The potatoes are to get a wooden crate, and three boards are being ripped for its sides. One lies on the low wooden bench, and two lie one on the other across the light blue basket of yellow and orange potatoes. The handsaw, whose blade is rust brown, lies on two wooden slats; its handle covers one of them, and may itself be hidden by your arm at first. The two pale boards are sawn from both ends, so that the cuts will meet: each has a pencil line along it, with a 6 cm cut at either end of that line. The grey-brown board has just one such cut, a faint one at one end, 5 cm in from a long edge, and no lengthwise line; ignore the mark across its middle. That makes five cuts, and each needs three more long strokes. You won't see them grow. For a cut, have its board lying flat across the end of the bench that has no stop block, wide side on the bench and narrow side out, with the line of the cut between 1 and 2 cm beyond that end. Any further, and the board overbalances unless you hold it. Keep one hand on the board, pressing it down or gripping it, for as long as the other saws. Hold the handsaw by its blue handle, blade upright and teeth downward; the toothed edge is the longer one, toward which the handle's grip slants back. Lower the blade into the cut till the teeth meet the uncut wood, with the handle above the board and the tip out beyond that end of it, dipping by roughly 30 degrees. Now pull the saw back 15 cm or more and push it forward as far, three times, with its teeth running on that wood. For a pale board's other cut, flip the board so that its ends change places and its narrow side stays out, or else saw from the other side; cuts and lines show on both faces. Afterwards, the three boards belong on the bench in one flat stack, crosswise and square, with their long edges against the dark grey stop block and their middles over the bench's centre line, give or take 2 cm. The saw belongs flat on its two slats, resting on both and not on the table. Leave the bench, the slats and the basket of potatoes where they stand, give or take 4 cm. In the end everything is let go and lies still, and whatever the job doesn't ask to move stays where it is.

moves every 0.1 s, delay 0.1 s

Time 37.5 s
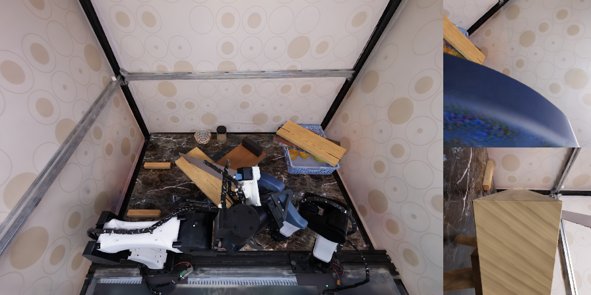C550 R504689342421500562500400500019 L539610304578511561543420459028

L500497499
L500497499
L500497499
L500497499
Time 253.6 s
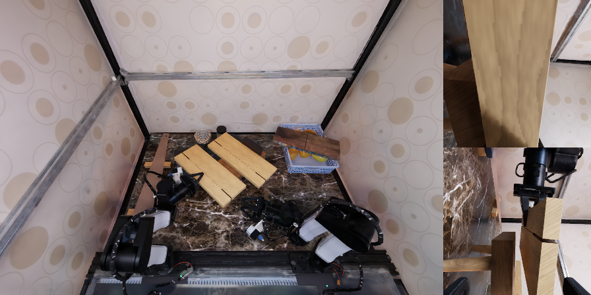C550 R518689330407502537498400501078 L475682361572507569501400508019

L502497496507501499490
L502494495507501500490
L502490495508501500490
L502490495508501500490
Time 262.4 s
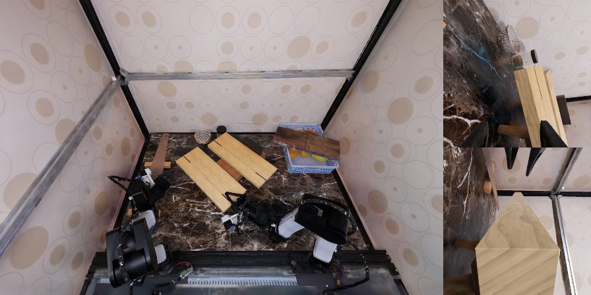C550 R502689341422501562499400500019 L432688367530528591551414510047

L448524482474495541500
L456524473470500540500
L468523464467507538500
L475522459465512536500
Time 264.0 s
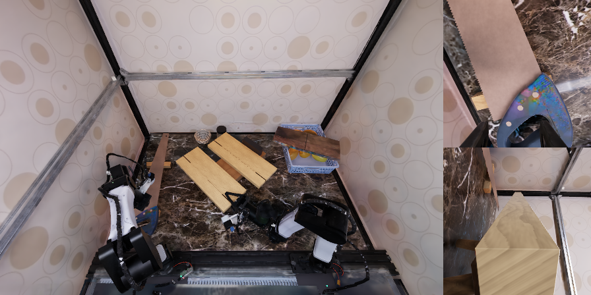C550 R502689341422501562499400500019 L410695330491598516588515455047

L501516462472540504500
L500518464474539503500
L502521466476535501500
L504525466477531499500
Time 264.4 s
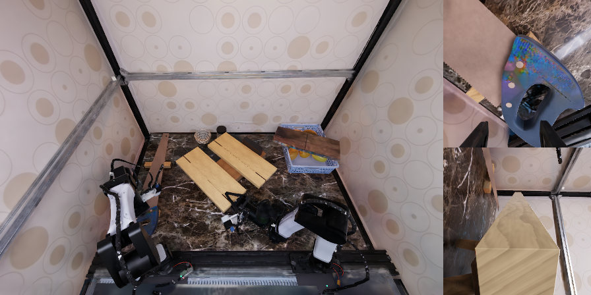C550 R502689341422501562499400500019 L409698323486599500564509424047

L505525468479525497500
L505523471482520496500
L505519476485513496500
L506516478488508496500
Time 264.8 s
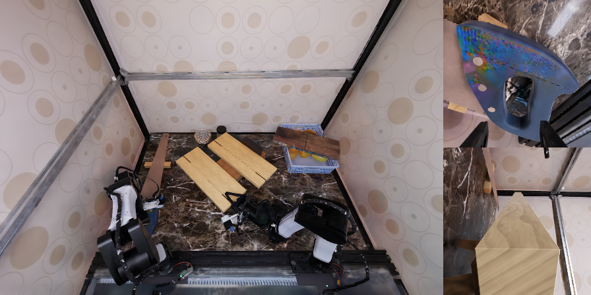C550 R502689341422501562499400500019 L409704317485598489545497411047

L507512483490505496500
L507509485492502496500
L507507487493501496500
L507507487493500496500
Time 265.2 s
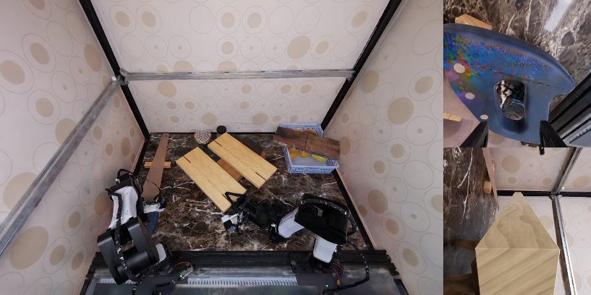C550 R502689341422501562499400500019 L409705316485598488541495409047

L507507486493500496500
L507507486493499496500
L507506487493499496500
L505503490495499497500
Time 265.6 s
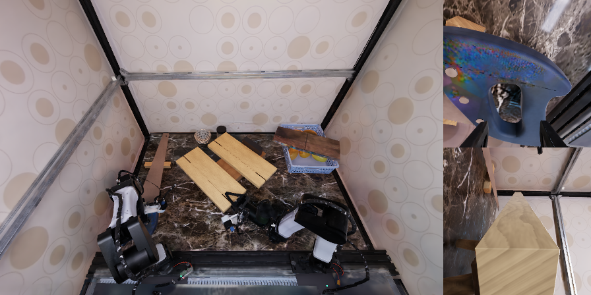C550 R502689341422501562499400500019 L410706314487598484541491409047

L503501493497499499500
L502500496
L501500498
hold
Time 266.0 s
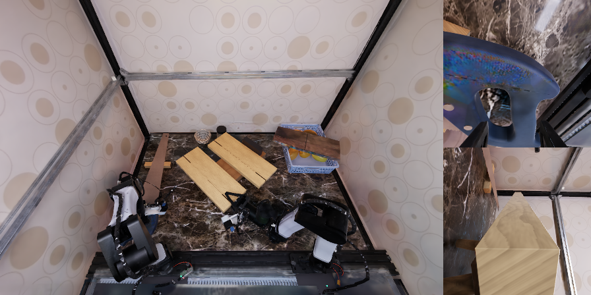C550 R502689341422501562499400500019 L411707313489598481540487409047

hold
hold
L498505500502500501500
L495510500503501502500
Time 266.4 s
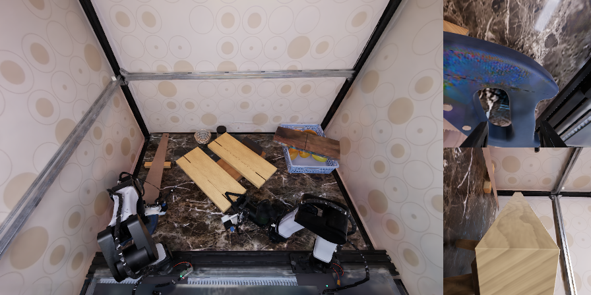C550 R502689341422501562499400500019 L411707312489597481541487410047

R500503500 L494515499503501502500
R500505500 L493516500504501503500
R500505499 L492517502504501503500
R500504500 L492517504505502503500
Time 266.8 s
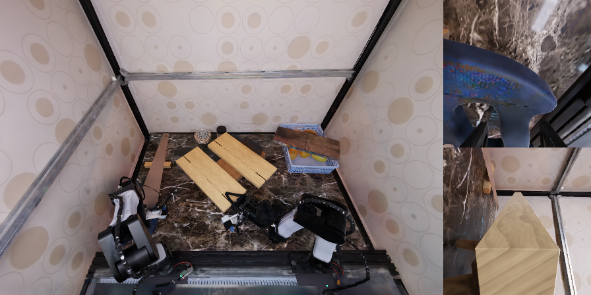C550 R502689341422500562500400500019 L411713309489597480542486410047

R500504500 L492511507505502503500
R500504500 L493510507504502502500
R500504500 L493509506503502502500
R500504500 L494510504502502501500
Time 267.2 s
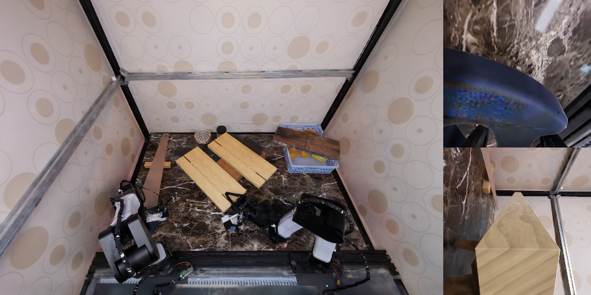C550 R502689341422500562500400499019 L410716309488598482543489410047

R500504500 L495509503
R500504500 L496508502
R500504500 L498508501500502500500
R500504500 L499508499
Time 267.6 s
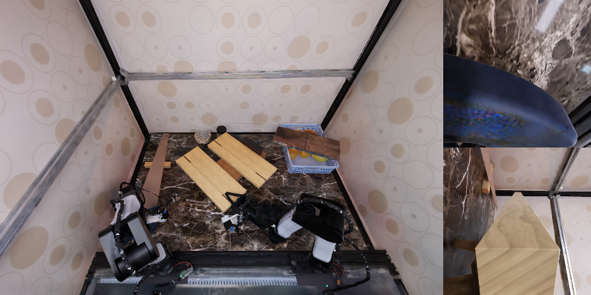C550 R502689341422499562500400499019 L410719308488598482543488410047

R500504500 L498506500
R500504500 L498504501
R500504500 L497502503
R500504500 L497501504
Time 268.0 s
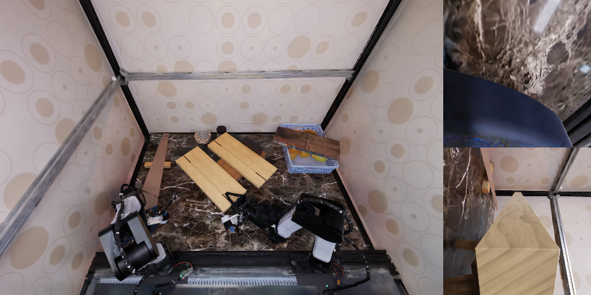C550 R502689341422499562501400499019 L410720307488597481542487410047

R500504500 L497501504
R500504500 L497501504501501500460
R500504500 L497501503500501500460
R500504500 L498501503501501500472
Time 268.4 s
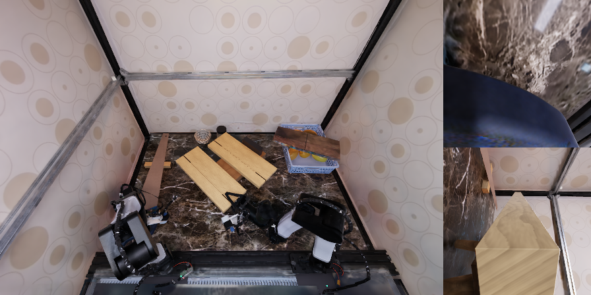C550 R502689341422499562501400499019 L410720307488597481542488410028

R500504499 L498501502500500500472
R500504500 L498501502500500500472
R500504500 L499501502
R500504500 L499500502
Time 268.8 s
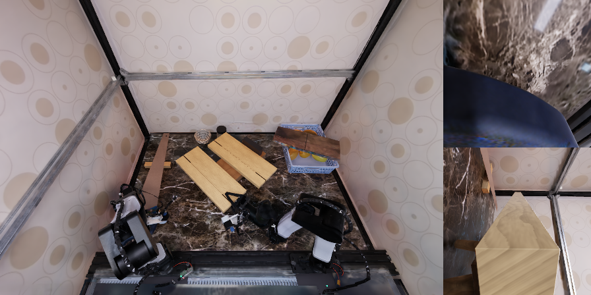C550 R502689341422499562501400499019 L410720308488597481541487410028

R500504500
R500504500
R500504500
R500504500
R500504500
R500504500
R500504500
R500504500
R500504500
R500504500
R500504500
R500504500 L505490494495500496490
R500504500 L511480486489499493490
R500504500 L515464490487500488490
R500504500 L519452493486501483490
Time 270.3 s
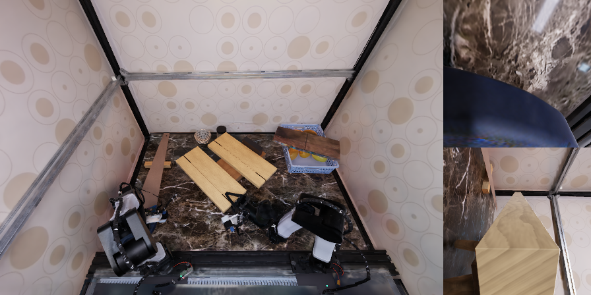C550 R502689341422499562501400499019 L409717308491597477541483410028

R500504500 L524451497489496476490
R500504500 L530454501493491471490
R500504500 L541461503496487468490
R500504500 L547465504499484468490
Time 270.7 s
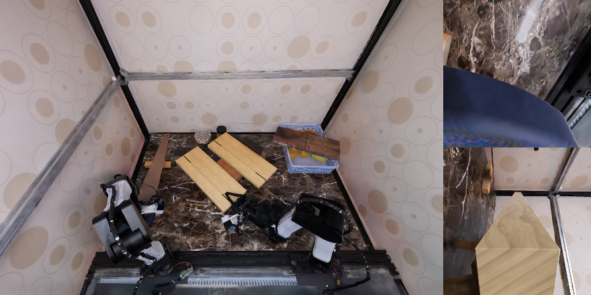C550 R502689341422499562501400499019 L413705312511595470540468414028

R500504500 L554470506500482471490
R500504500 L557473508501481474490
R500504500 L559475510499479479490
R500504500 L559476512498478483490
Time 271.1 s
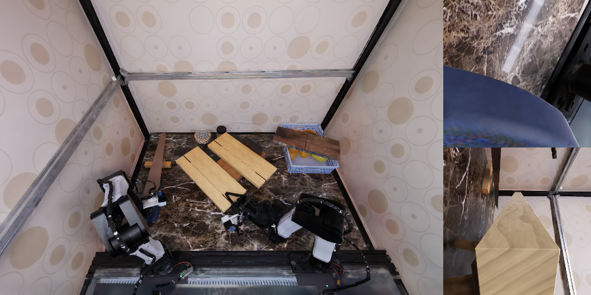C550 R502689341422499562501400499019 L425701315535590474544460420028

R500504500 L563473513501484483490
R500504500 L565470513504490482490
R500504500 L559469513509491476490
R500504500 L551470516514490471490
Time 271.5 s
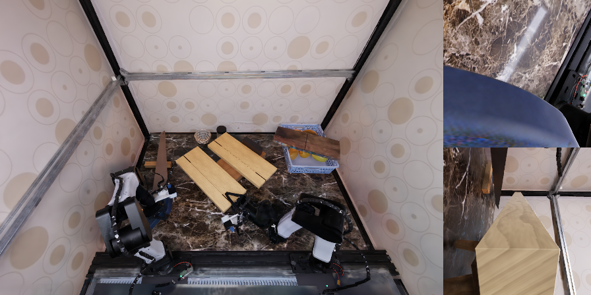C550 R502689341422499562501400499019 L440697320548585478545455423028

R500504500 L542473522520489468490
R500504500 L536474528525488468490
R500504500 L534475530530487468490
R500504500 L532475532536485469490
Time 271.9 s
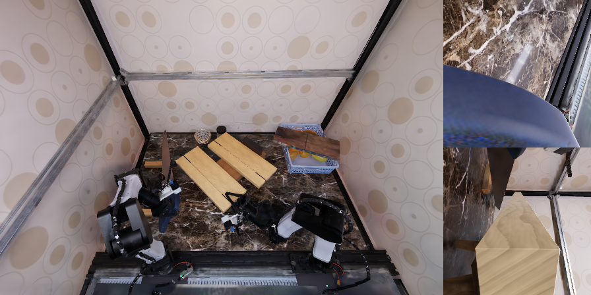C550 R502689341422499562501400499019 L450695323570571493543449425028

R500504500 L531472530538482470490
R500504500 L529468529540480472490
R500504500 L532464517535481477490
R500504500 L534461506529483481490
